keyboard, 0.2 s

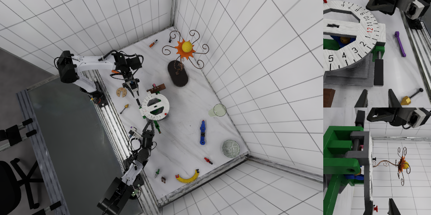R -71 807 53, 12 -3 99, -2 -100 -2, 20. L -166 819 227, 29 53 -79, -90 -14 -42, 26. Camera 976, 0 98 17, 100 0 0

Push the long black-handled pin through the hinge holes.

R> d7 r26 w2 k1 e1 j4 x1 L> d1 w1 x4
